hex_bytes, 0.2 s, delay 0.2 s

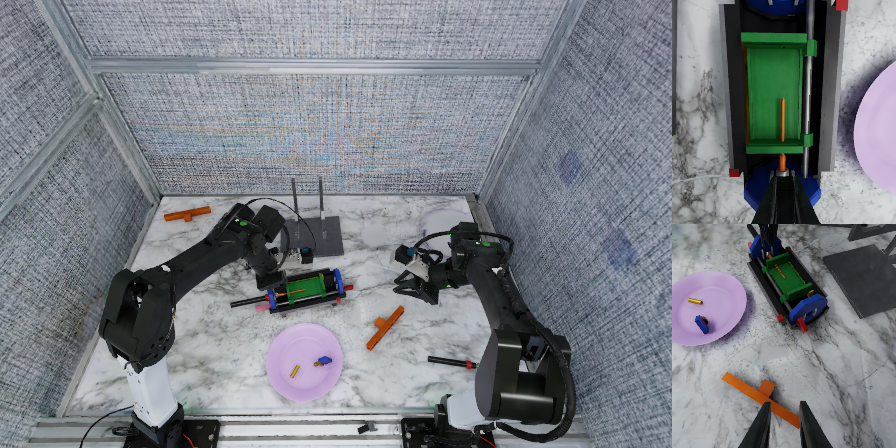R 155 717 415, -73 66 18, 24 0 97, 22. L -138 781 457, 28 96 6, 25 -2 -97, 11. Camera 887, 0 76 65, 100 -1 0

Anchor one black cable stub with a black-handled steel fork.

800800800800800800C507F67FD822800800800FFF
